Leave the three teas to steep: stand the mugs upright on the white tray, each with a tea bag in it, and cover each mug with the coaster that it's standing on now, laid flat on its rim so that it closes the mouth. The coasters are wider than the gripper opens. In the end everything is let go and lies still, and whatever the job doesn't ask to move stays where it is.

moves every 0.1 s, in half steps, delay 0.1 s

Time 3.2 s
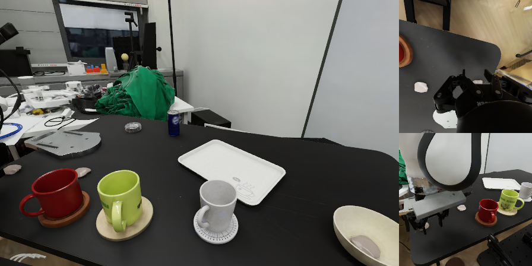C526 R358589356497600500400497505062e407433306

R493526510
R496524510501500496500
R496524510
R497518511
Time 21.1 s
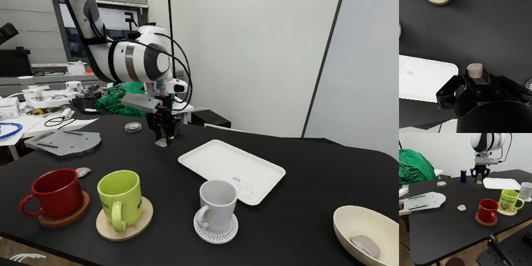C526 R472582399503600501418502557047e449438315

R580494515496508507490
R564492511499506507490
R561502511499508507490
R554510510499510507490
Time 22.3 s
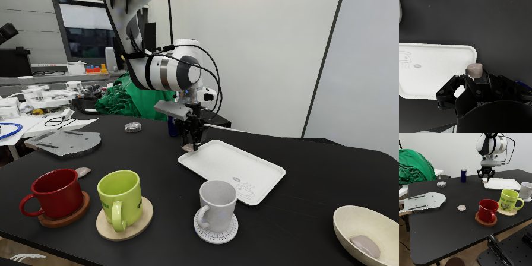C526 R494589404503600500425502566047e457448321

R500506500500504508490
R501506501500504506490
R500500500500504506490
R499494501500504506490
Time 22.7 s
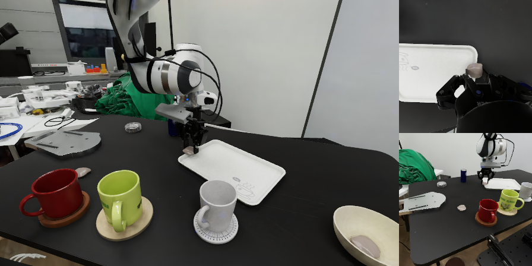C526 R494593403503600499426502567047e458450322

R499490501502504507490
R497488500502504507490
R499490499502504507490
R499490499500502506490
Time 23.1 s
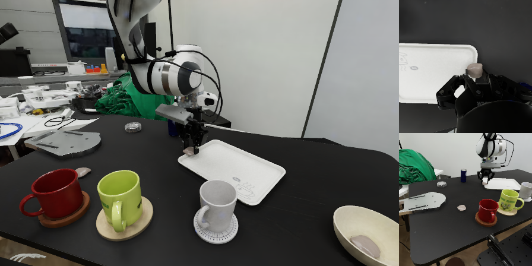C526 R494593404502600500427502568047e458451322

R499490499
R497490497
R494492497
R493492496
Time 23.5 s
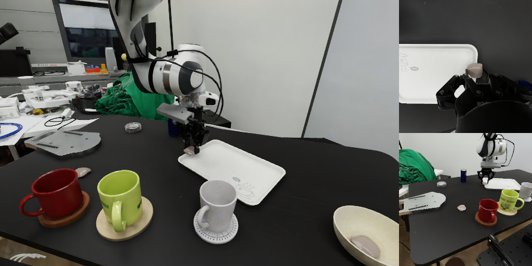C526 R495592404501600500427501569047e458451322

R493492496
R494494497
R497494497
R497494497
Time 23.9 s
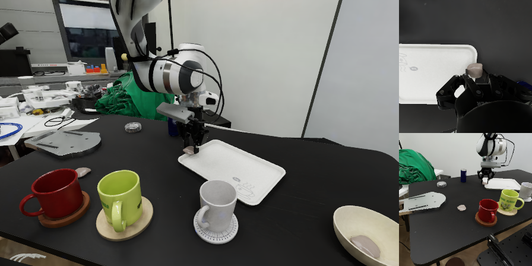C526 R494592404500600500427500568047e459451321

R499496496
R499498496
R499500496
R499502496
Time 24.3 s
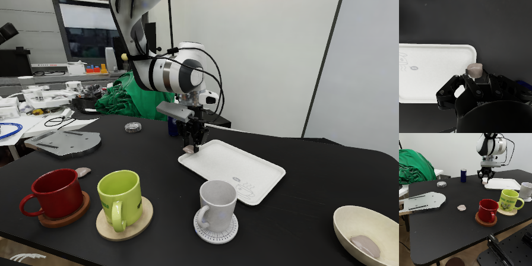C526 R494591404500600500427500568047e459450321

R499502496
hold
hold
hold
hold
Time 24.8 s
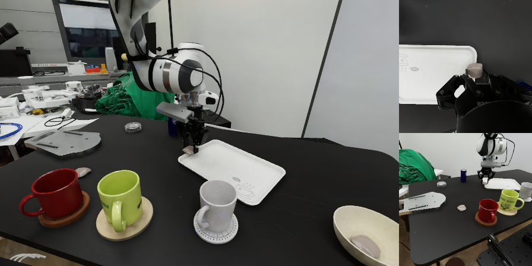C526 R494591404500600499427500568047e459450321

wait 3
R501500501501500499526
R501500501501500499526
R501500501501500499526
R501500501501500499519
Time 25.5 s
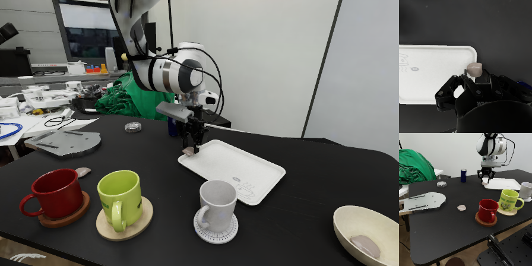C526 R494591403500600499427500568058e459450321

R501500501500500500510
hold
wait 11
R499500501490500487500
R496500501478500476500
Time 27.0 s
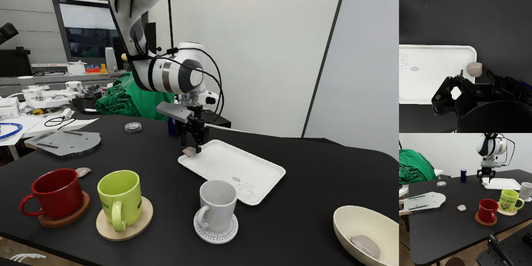C526 R494591403500600499427500568073e458450321

R494500503470500465500
R492502509464500457500
R495506514464500454500
R500512517464500451500
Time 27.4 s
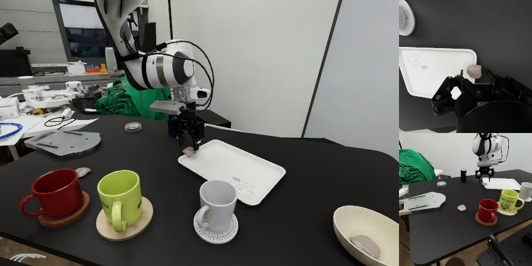C526 R491589402514597483427522565073e449452325

R507514518464500451500
R512514520464500448500
R517518519468500453482
R520520519474500458482
